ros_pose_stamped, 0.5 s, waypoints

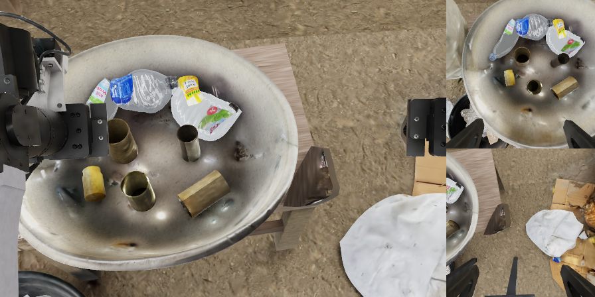R 278 -258 377, 47 -2 -88, -2 -100 1, 92. L 285 251 354, 49 5 -87, 8 -100 -2, 88. Camera -2 20 863, 46 3 -89, 2 -100 -2
right_pose: {position: {x: 0.2777, y: -0.2576, z: 0.3766}, orientation: {x: 0.970, y: -0.009, z: 0.244, w: 0.008}}
right_gripper: {position: 0.0920}
left_pose: {position: {x: 0.2847, y: 0.2508, z: 0.3543}, orientation: {x: -0.967, y: -0.034, z: -0.253, w: 0.018}}
left_gripper: {position: 0.0876}

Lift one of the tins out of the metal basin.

left_pose: {position: {x: 0.2893, y: 0.2128, z: 0.2603}, orientation: {x: -0.859, y: -0.294, z: -0.390, w: 0.151}}
left_gripper: {position: 0.0870}
